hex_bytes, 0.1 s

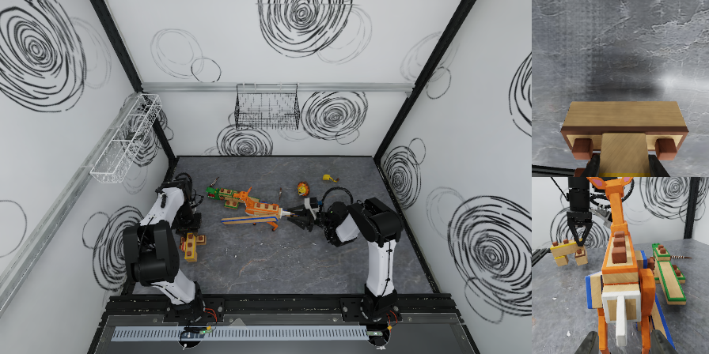R 106 779 446, -99 -2 14, 14 6 99, 37. L -284 797 367, -3 99 -15, 99 4 9, 32. Camera 886, 0 77 64, 100 -1 0

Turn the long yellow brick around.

80080080080080080094384D80F8098447C39CDCCA
